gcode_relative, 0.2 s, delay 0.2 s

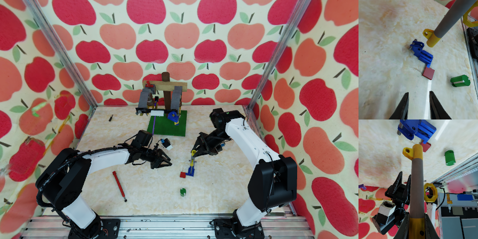R 258 -124 190, -19 67 -72, -95 -30 -2, 19. L 268 1 78, -3 -81 -58, -92 -20 33, 29. Camera -59 -56 798, 65 0 -76, 0 -100 0

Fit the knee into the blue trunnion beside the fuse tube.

T1 G91 G1 X0.4 Y-0.1 Z-2.2 A0.0 B0.0 C0.0 S0.0
T2 G91 G1 X0.0 Y0.0 Z0.0 A0.0 B0.0 C0.0 S28.6
